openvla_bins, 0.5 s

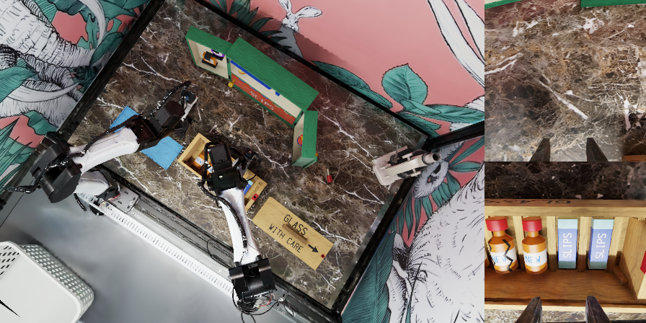R -39 63 1109, 1 6 100, 81 59 -5, 34. L -185 -158 1180, 38 -37 85, 78 63 -7, 30. Camera 1229, 0 -12 -99

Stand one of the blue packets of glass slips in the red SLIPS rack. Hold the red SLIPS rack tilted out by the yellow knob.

128 128 128 128 127 128 97 177 104 122 161 152 125 84
